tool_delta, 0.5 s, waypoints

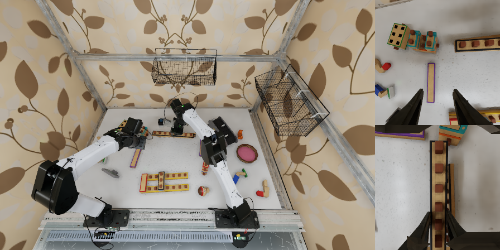R -87 771 556, -37 93 6, 6 -4 100, 31. L -271 725 463, -4 86 51, 99 11 -10, 57. Camera 867, 0 78 63, 100 0 0

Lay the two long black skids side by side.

R427515438478488574475 L572629564507548495501
